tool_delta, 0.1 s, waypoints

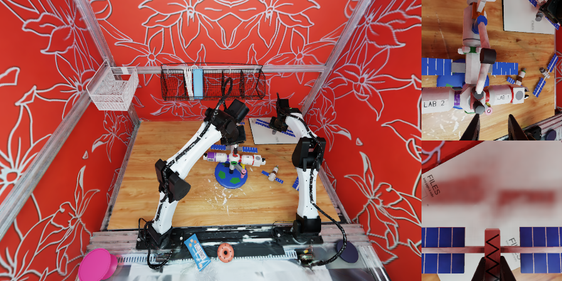R 412 769 742, 13 89 44, 91 7 -41, 16. L 121 586 484, 36 86 35, 93 -37 -5, 31. Camera 863, 0 77 64, 100 -1 0

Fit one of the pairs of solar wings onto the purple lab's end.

R503493450508501500484 L475495482491482491501
